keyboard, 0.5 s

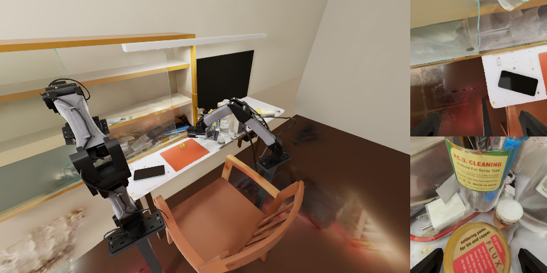R 42 670 963, 30 55 78, 94 -2 -35, 88. L -446 383 521, -24 88 41, 86 0 51, 90. Camera 689, 0 58 81, 100 0 0

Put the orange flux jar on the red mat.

-
